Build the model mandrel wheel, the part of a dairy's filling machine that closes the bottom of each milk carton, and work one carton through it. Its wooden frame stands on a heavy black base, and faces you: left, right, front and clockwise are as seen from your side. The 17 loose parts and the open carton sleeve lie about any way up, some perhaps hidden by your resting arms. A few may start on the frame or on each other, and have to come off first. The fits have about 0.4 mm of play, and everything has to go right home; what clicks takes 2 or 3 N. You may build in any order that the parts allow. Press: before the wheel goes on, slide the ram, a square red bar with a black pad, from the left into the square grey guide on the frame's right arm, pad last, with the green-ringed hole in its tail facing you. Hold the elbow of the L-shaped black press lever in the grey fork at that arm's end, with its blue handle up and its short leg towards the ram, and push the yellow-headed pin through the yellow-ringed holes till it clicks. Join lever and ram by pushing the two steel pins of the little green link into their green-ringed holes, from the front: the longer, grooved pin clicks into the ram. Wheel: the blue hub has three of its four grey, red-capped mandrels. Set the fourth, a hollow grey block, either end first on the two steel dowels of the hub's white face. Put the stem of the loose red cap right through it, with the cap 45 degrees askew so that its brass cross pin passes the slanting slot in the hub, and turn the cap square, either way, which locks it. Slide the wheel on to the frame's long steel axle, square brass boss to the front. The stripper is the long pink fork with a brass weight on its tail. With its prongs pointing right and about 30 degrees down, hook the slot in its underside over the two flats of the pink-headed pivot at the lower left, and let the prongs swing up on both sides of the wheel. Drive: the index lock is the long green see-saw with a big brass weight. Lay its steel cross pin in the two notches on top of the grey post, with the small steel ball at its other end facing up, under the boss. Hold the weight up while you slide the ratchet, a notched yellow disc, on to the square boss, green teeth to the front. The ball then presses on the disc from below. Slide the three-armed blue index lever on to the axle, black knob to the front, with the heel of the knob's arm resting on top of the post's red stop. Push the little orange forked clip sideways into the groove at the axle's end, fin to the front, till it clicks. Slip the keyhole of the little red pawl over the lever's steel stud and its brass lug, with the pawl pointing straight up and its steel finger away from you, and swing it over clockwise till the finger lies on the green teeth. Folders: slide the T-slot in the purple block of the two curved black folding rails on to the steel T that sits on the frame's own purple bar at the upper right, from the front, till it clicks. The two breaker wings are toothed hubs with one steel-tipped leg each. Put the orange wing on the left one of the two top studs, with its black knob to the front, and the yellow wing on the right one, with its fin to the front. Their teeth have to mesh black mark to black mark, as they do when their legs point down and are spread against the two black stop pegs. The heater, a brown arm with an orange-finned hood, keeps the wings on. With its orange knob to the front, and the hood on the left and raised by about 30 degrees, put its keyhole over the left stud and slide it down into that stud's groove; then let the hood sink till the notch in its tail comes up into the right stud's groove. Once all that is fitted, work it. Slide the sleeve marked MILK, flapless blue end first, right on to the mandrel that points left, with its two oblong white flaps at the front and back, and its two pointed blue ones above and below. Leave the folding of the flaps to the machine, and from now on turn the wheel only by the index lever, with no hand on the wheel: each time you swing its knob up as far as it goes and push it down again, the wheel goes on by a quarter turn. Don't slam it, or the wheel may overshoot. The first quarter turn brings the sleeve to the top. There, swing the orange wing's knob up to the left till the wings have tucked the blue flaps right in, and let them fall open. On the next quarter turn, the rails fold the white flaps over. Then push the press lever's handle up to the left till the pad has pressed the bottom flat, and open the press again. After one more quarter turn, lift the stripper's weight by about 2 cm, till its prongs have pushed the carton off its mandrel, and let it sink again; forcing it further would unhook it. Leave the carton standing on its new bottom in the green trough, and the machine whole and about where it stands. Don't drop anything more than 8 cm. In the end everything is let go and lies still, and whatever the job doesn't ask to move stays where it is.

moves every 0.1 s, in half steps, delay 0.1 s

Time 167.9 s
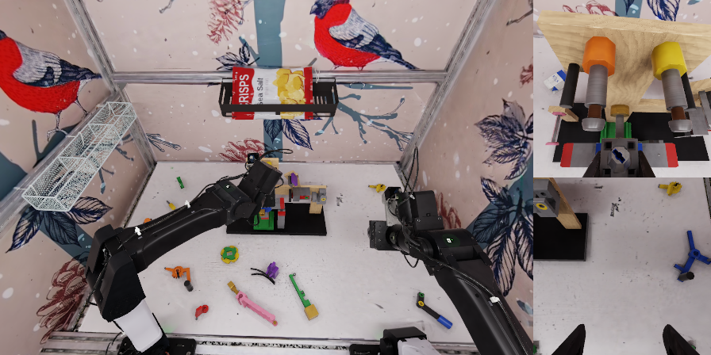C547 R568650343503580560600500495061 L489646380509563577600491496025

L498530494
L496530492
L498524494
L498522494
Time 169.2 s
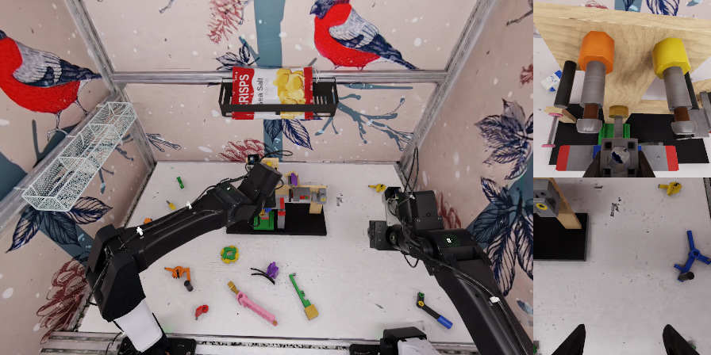C547 R568650343503580560600500495061 L490648380509563577599490496025

L496518492
L498510496
L500504498
hold
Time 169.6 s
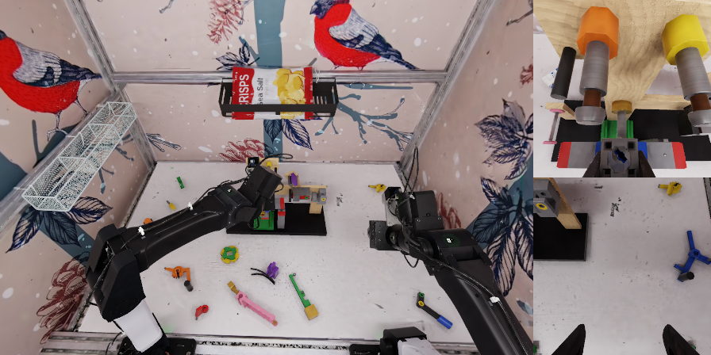C547 R568650343503580560600500495061 L489650380508564577600492496025

hold
L500504498496502500490
L498508496492502500490
L500506496492502500490
L502506496490502501490
L502504498492502498490
L504498498494502498490
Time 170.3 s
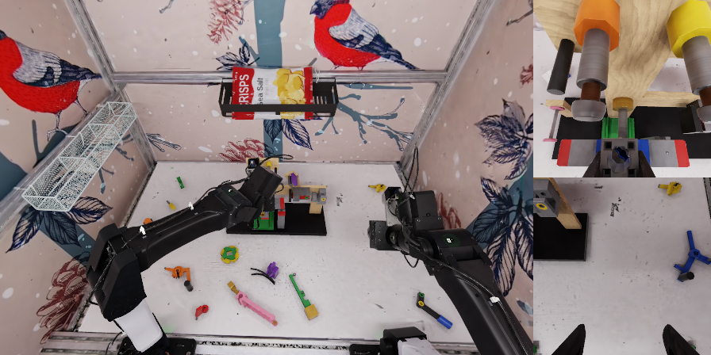C547 R568650343503580560600500495061 L489652379508566575600493496025

L504494498
L504494498
L504494498
L504494498
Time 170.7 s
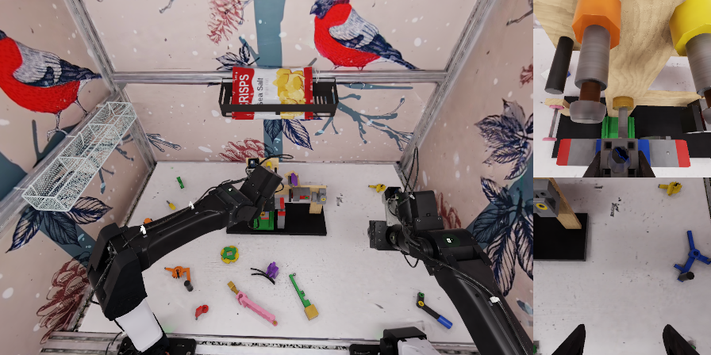C547 R568650343503580560600500495061 L489652379508566575600492497025

L504494498
L504494498
L502496500
L502498500
hold
